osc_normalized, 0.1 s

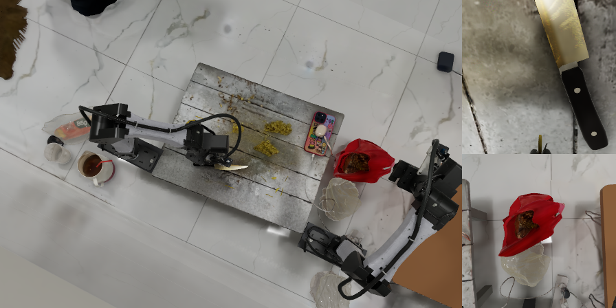R 275 -439 305, 46 2 -89, 2 -100 -2, 92. L 106 155 48, 3 -5 -100, -100 1 -4, 1. Camera -85 -43 1428, 16 8 -98, 44 -90 0

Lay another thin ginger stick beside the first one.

[0.000, 0.000, 0.000, 0.000, 0.000, 0.000, -1.00, -0.080, -0.145, 0.003, 0.011, 0.011, 0.009, 1.00]
